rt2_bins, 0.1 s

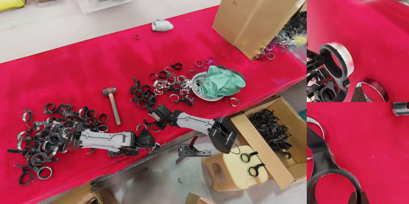R 174 2 60, 25 34 -91, 82 -57 1, 7. L 89 68 68, 52 -35 -78, -61 49 -63, 0. Camera -173 36 978, 48 0 -88, -1 -100 0

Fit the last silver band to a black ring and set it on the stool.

0 128 125 139 128 127 126 255 126 130 133 128 128 129 139
